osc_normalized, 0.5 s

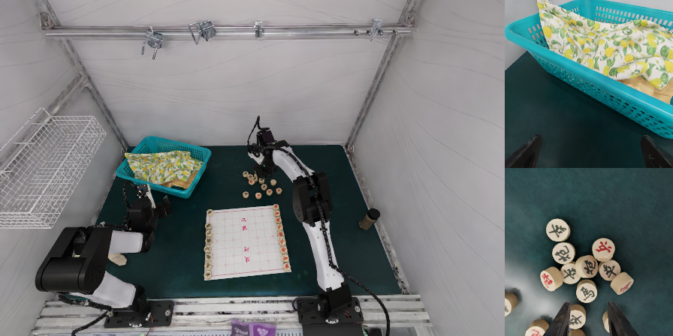R 525 -107 57, 30 20 -93, 62 -79 3, 35. L 376 330 79, 88 21 -42, 24 -97 1, 93. Camera -127 -52 872, 64 -1 -77, -2 -100 0

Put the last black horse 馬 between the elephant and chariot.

[0.001, 0.000, -0.008, 0.000, 0.000, 0.000, 0.26, 0.000, 0.000, 0.000, 0.000, 0.000, 0.000, -1.00]
